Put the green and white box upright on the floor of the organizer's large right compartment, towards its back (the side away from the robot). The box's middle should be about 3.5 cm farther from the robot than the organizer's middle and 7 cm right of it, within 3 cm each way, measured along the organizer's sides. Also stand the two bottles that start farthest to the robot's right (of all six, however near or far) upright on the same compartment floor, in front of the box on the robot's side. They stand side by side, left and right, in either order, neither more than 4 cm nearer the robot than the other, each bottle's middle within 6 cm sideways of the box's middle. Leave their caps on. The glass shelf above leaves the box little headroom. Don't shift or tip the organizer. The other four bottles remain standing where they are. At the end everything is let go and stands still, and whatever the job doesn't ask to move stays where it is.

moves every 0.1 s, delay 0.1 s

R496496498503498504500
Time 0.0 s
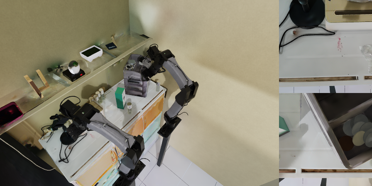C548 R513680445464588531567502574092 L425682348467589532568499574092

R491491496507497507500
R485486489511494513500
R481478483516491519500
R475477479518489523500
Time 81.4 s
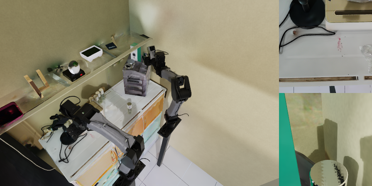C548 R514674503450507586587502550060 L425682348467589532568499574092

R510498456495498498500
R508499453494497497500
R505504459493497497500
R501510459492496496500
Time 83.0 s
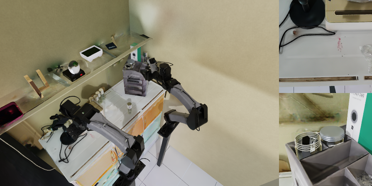C548 R508671455432513572573501568060 L425682348467589532568499574092

R495526469494493494500
R492529463494491494500
R492530461494489494500
R493533463495489493500
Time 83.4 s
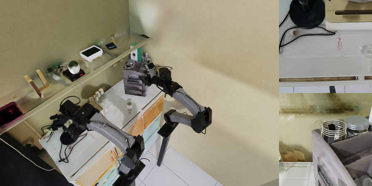C548 R504675444425516565566501575060 L425682348467589532568499574092

R493536464494489492500
R493539465494489492500
R494539466495489492500
R495541467495489492500
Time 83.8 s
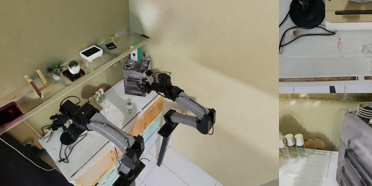C548 R500683432418521553554501584060 L425682348467589532568499574092

R495541468496490491500
R495542469496490491500
R496540472496491492500
R496539476497492493500
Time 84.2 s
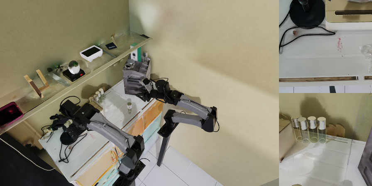C548 R497694421412527539541501591060 L425682348467589532568499574092

R496535479497493494500
R496530483498494495500
R497520488499497498500
R498514493499499500500
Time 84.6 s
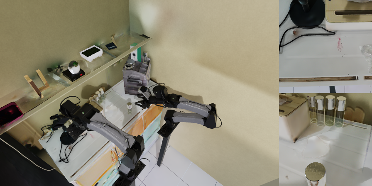C548 R495705413411535530532500595060 L425682348467589532568499574092

R499510497499500501500
R499508500
R499506500499500501500
R499505499
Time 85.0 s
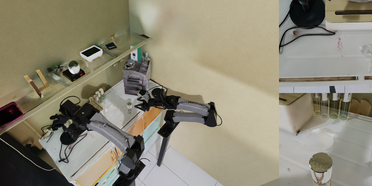C548 R494711411412537528530499595060 L425682348467589532568499574092

R498505498
R498507497499499501500
R498507497
R499503499
